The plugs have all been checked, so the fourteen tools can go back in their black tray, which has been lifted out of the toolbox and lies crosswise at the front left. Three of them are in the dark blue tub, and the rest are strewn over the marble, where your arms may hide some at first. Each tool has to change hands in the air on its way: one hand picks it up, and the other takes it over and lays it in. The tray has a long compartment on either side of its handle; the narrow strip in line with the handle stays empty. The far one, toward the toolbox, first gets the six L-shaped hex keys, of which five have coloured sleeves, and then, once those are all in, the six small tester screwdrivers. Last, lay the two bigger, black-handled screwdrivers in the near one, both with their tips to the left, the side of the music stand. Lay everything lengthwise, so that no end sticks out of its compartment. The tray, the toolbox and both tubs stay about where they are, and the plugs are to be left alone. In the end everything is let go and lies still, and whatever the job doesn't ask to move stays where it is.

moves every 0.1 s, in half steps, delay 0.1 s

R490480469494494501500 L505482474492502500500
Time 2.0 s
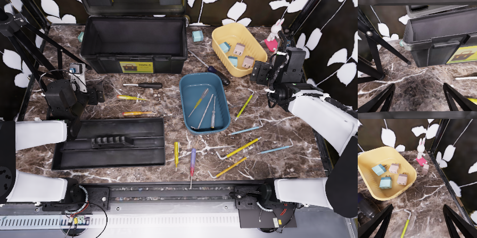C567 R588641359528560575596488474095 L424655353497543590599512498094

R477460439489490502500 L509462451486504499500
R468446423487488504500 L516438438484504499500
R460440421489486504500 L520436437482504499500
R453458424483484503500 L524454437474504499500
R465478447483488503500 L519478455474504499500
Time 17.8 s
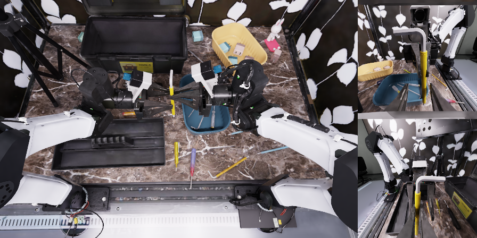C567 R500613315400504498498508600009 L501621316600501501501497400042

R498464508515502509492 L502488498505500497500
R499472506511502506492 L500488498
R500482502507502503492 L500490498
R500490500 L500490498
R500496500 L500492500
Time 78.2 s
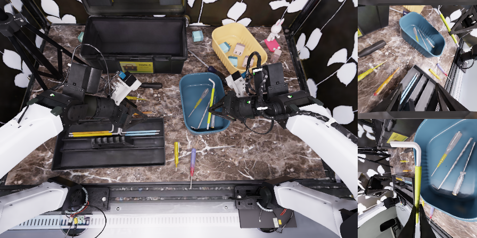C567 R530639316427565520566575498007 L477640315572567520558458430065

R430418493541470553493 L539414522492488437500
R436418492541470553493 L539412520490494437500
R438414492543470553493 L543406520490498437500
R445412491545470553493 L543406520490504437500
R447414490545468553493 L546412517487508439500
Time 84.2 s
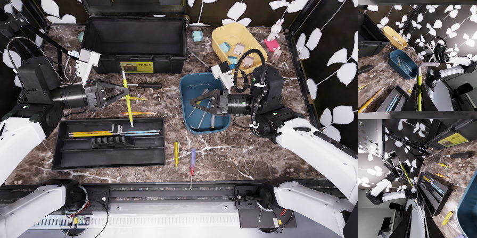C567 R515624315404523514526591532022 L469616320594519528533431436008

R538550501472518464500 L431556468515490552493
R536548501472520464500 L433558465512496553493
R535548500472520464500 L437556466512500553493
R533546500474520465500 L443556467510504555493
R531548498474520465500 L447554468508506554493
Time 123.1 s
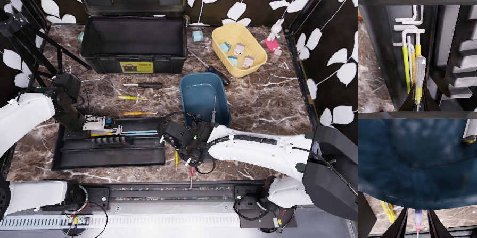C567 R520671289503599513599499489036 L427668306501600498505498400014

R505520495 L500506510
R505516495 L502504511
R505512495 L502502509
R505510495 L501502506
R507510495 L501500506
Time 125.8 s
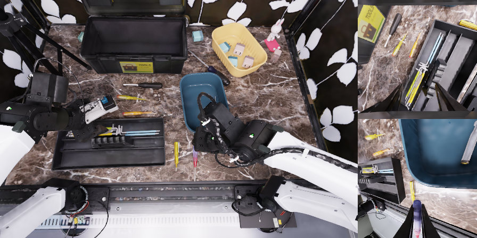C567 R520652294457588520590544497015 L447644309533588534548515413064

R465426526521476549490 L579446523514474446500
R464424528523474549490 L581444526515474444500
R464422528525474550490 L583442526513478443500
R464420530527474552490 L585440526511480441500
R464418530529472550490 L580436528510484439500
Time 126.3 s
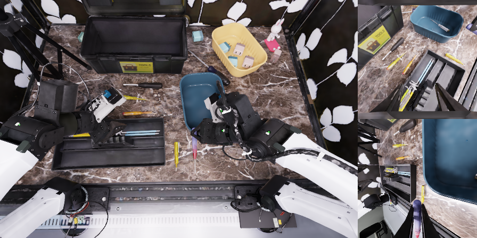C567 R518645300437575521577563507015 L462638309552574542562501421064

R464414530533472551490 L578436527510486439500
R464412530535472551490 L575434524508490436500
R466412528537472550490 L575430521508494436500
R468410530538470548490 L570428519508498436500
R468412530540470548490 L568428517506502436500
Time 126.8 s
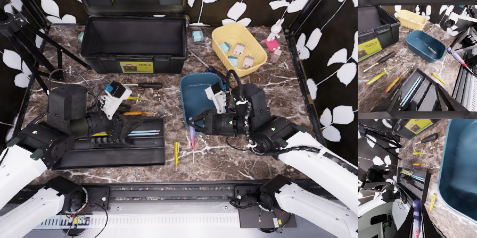C567 R515637306420555522559578520015 L475634310571555544564477426064

R470416531540470546490 L564430516504506438500
R470416527542472547490 L561432512501510439500
R473412525544472545490 L557430509501514441500
R473410525547472544490 L552428506501518441500
R475410524547472544490 L548430503499524443500
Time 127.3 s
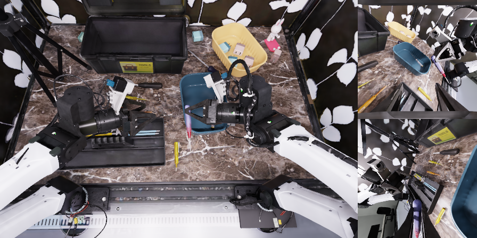C567 R511630313408534519538585536015 L486630312586534538550452428064

R475410522547472542490 L543432498498526445500
R474410517549472542490 L540434495498530447500
R475410514549474540490 L534434492499532451500
R476414510551474540490 L533434496499536453500
R477418506554476539490 L531434498498538455500
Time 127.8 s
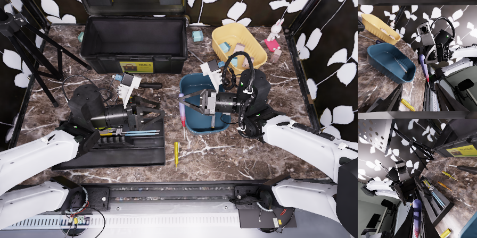C567 R506623318401512512517583553015 L495628312597513519522430432064

R475424501545480531490 L530432502507526465500
R476426495538486524490 L526424505517516473500
R478426496532490516490 L520422502524506480500
R479434494526492513490 L518440503521502486500
R477442494520494510490 L520452502516500491500
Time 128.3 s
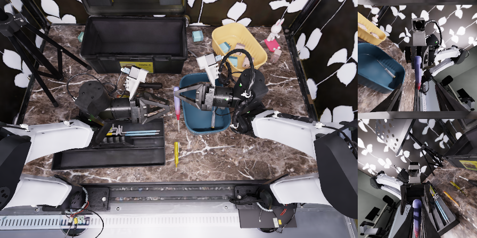C567 R502618320400499507504577564015 L499623312600499506503424435064

R477444494519494508490 L522452504516498493500
R480448496517496507490 L517456507514496492500
R488454500515498507490 L509462508514494492500
R494462499515498507490 L502466511514492492500
R496462499515498507490 L502466509514494492500
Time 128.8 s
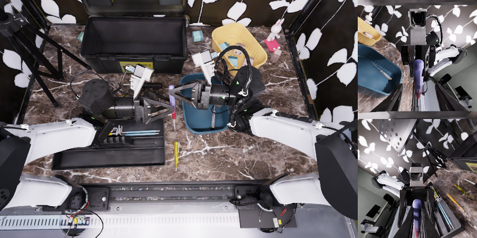C567 R500615319400498505502575566015 L502621311600498503501425434064

R496462497515498507490 L502466509514494492500
R496462497515498507490 L502466509514494492500
R496466497515498507490 L501468506513494494500
R498470498513498505490 L499472504511496494500
R501478496509498504490 L500482502509498496500
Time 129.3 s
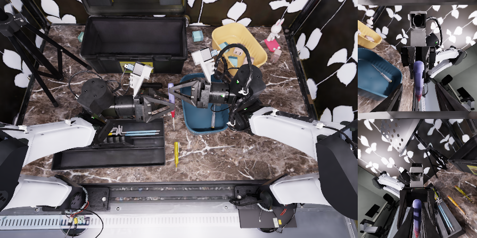C567 R499613320400497504501574568015 L503618312600497505501427432064

R501486496507498503490 L500494502506500499500
R501494496
hold
L500504500
R500504498 L500504500
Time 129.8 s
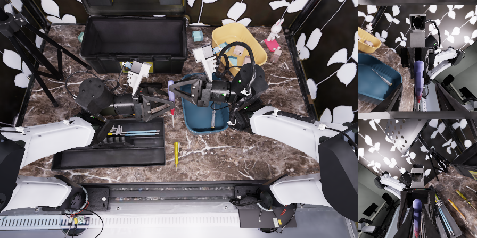C567 R499610320400494504499571571015 L503616312600495506500429429064

R500504498 L500504500
R500504500 L500506500
R500504500 L500506500
R500504500
R500504500
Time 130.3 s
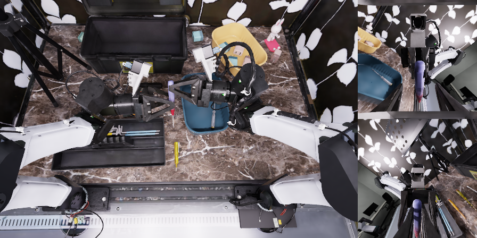C567 R499610320400494504499571571015 L503616312600495506501430429064

R500504500
R500504500
R500504500 L500502500498500500460
R500504500 L500502500498500500460
R500504500 L500502500498500500460
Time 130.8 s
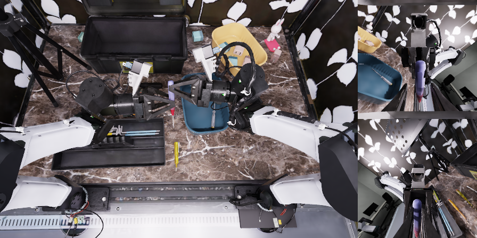C567 R499610319400494504499571571015 L503617312600495506501429429035

L500502500498500500475
L500502500498500500485
L500502500498498500485
L500502500498498500485
R500504500498500500522
R500504500498500500522
R500504500498500498518
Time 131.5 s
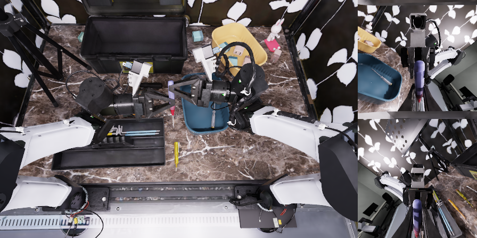C567 R499610320400495504499571571026 L503616312600495505500429429015

hold
hold
hold
R522514500499502496500 L474518497501496504490
R545528500497504493500 L448532496502494511490
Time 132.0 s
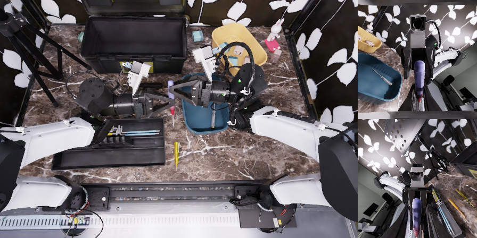C567 R499611320400495504499571570035 L502617312600495506501429430015

R545526500497504493500 L450526497504494509490
R554530504495510485500 L441522499511488518490
R556534505492514476500 L438530494515486529490
R547528501492512478500 L449530492511488527490
R548540503487514473500 L452544493510488534490
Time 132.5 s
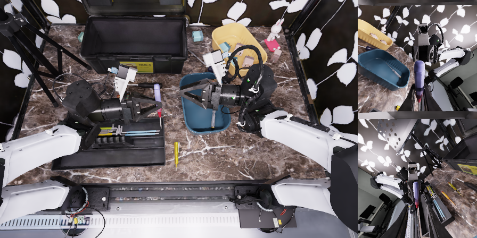C567 R508615320400503509508573568035 L492621313599504516514432428015

R552554506480516468500 L454562493504488544490
R563558512477522461491 L450564497506488552490
R566552517479524459491 L454556497510490557490
R560550516482522458495 L462552499511496559490
R559556513480522455500 L462556495509498561490
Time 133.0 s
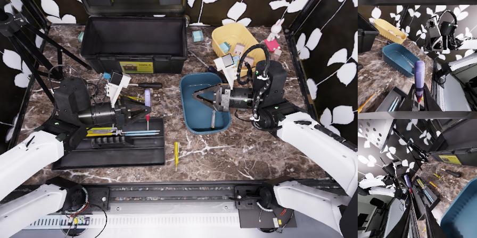C567 R517622321404524518530575559027 L484629313593527525537443426015

R557556511478524455500 L465554493509502561490
R555552511480524455500 L469548490511506561490
R553548510480524455500 L474540489511512561490
R553544512482526456500 L478540490509516561490
R551542512482526456500 L476540489505518560490
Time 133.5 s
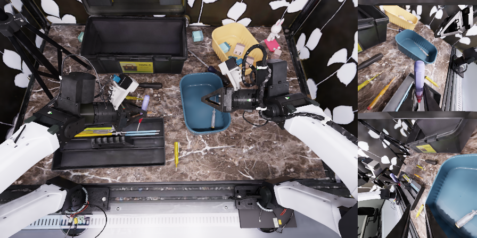C567 R526632323417550525555571544027 L480637314578556528553465423015

R548542513480526455500 L476540489505520560490
R544540513480526455500 L476534487503524558490
R542540512480526457500 L478530488504526556490
R537542507478526457500 L478526488502528555490
R537540507476528457500 L478524486500530555490
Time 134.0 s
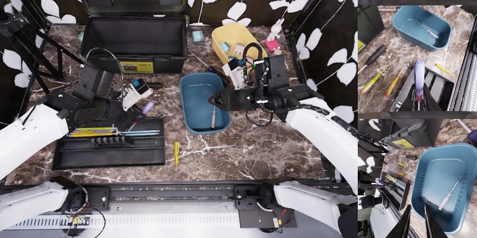C567 R533638325436571529577557529027 L478644314557579522551486415015

R535536507478528457500 L476522485498532553490
R535534507478530457500 L476520485496534552490
R536532505478530455500 L475518483494534552490
R534530504478530455500 L477516483495536550490
R534528502478532455500 L475514481491538549490
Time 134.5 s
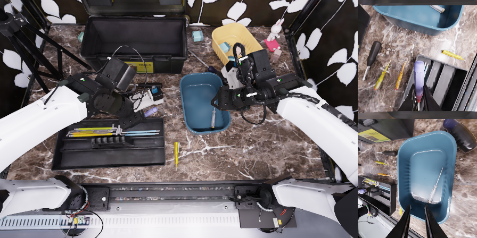C567 R537644325460588526592538512027 L477648314534593514536501407015

R535528500478532455500 L475512481489540549490
R533526498478532455500 L479510484487540546490
R531524498478532453500 L479508484485540546490
R527522499480530457500 L481516484485532538490
R523520498483526462500 L483520484487522528490
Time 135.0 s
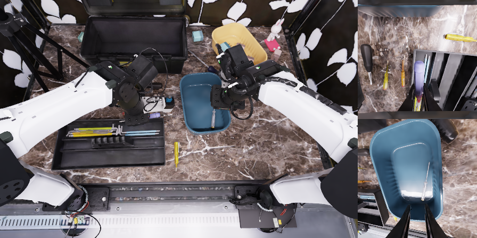C567 R538649326486597519599515496027 L477652314510599506513504401015

R523516498487522471500 L481516482488514518490
R519516496492516478500 L485512485491510513490
R516514499495512485500 L488510486492506509490
R512516500496508489500 L489514484491506506490
R510514500498506491500 L489514482491504506490
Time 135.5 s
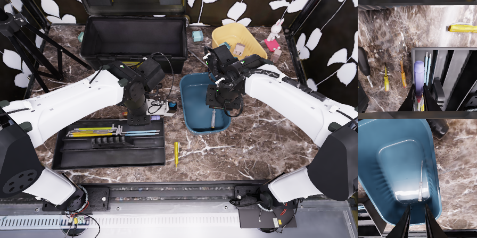C567 R539651326498599515599504488027 L477655315502600504507504400015

R510516500497506493500 L488516479491504506490
R513518496497506493500 L486520477491504506490
R513522494497506493500 L486520477491504506490
R514522492496504491500 L488516479491502504490
R513516494498504491500 L489508482491502504490
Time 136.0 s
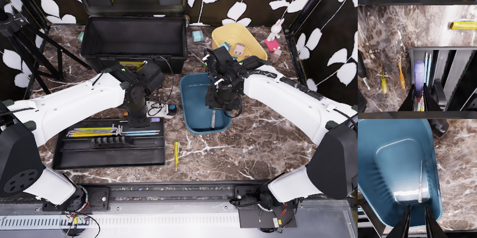C567 R539653326499599514599503487027 L476658314502600504506504400015

R511512498497504493500 L489504482491502504490
R511512496497504493500 L489504482489502504490
R511512496495504493500 L488504479489502504490
R513512494495504493500 L488504479489502504490
R511512494495504493500 L489504482491502504490
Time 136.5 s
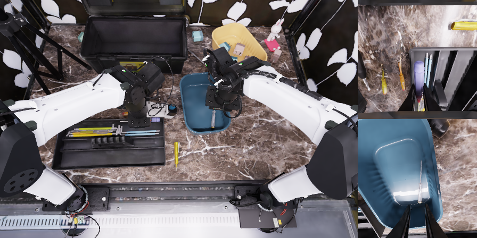C567 R539653327499599515599503487027 L476658314502600504506504400015

R509510496497504493500 L491502484491502504490
R507506497 L494502487493502503490
R505504497 L498500491
R503500496
hold
